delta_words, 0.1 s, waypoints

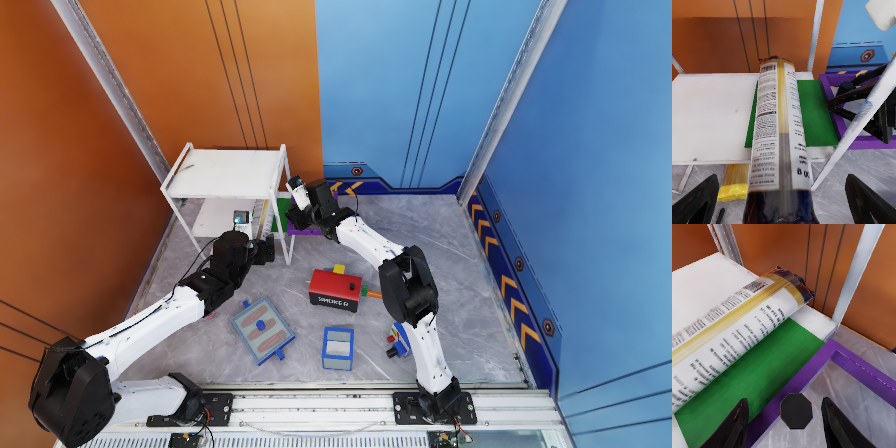R -132 684 633, -62 50 61, 72 5 69, 52. L -230 654 506, 5 38 92, 100 1 -6, 92. Camera 879, 0 76 64, 100 1 0

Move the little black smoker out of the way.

R right 32 up 29 near 32 tipaway 2 cw 1 tipright 1 close 1 L right 9 down 5 near 38 tipnear 6 tipleft 1 close 1
